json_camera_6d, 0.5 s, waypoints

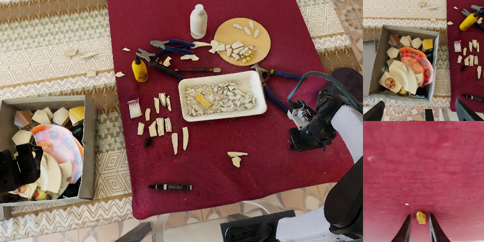R 366 80 735, 4 42 91, 99 -17 3, 23. L -316 67 431, -11 -20 97, 98 -18 7, 92. Camera 743, -1 -30 -95
{"right": {"position": [0.366, 0.080, 0.735], "rotation": [-0.166, -0.891, 0.422, 0.985, -0.168, 0.034], "gripper": 0.023}, "left": {"position": [-0.316, 0.067, 0.431], "rotation": [-0.158, -0.964, -0.215, 0.982, -0.177, 0.070], "gripper": 0.092}}

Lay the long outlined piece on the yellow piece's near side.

{"right": {"position": [0.364, 0.057, 0.692], "rotation": [-0.179, -0.925, 0.336, 0.980, -0.197, -0.020], "gripper": 0.023}, "left": {"position": [-0.316, 0.067, 0.431], "rotation": [-0.158, -0.964, -0.216, 0.982, -0.177, 0.070], "gripper": 0.092}}
